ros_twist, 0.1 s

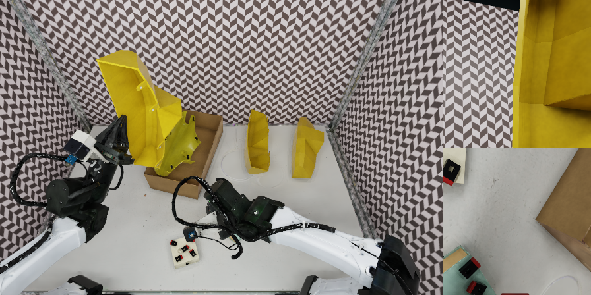R 209 -29 172, 41 43 -80, 75 35 57, 13. L 299 168 470, 67 -38 64, -43 -90 -9, 3. Camera -117 -60 870, 64 1 -77, 0 -100 0

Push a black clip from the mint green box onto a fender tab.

right_twist: {linear: {x: -0.009, y: 0.058, z: 0.108}, angular: {x: 0.39, y: -0.54, z: 0.25}}
right_gripper: {position: 0.000}
left_twist: {linear: {x: 0.000, y: 0.000, z: 0.000}, angular: {x: 0.00, y: 0.00, z: 0.00}}
left_gripper: {position: 0.000}
